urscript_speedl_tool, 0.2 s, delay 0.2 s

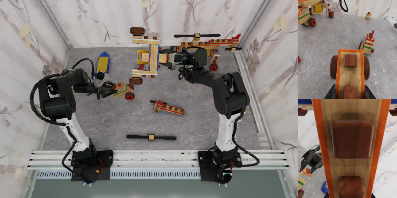R 12 578 513, -98 -18 -7, 7 -68 73, 31. L -193 755 459, 96 27 10, 13 -8 -99, 31. Camera 879, -2 88 47, 100 2 0

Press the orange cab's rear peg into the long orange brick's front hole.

speedl(in_tool([0.016, -0.003, 0.020, -0.06, -0.04, 0.43]), a=5) # right
rq_move(255) # right
speedl(in_tool([0.031, 0.057, -0.040, 0.09, -0.33, 0.22]), a=5) # left
rq_move(255) # left
